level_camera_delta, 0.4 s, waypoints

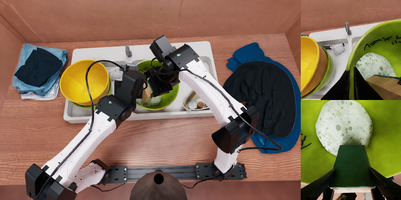R -27 646 308, -50 87 -4, 40 19 -89, 55. L -106 632 342, -8 62 78, 99 15 -2, 5. Camera 887, -3 93 38, 100 4 0

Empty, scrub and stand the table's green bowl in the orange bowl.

R476494532514502514460 L502501500499500499495
